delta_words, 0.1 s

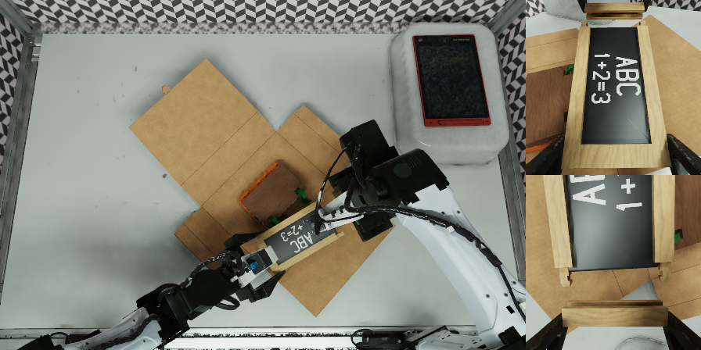R 176 736 123, -8 100 0, -45 -3 89, 84. L 17 783 35, 76 44 48, 50 5 -86, 84. Camera 851, 1 97 25, 100 -1 0

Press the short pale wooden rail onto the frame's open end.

R up 8 away 1 tipaway 2 tipleft 1 close 15 L close 15
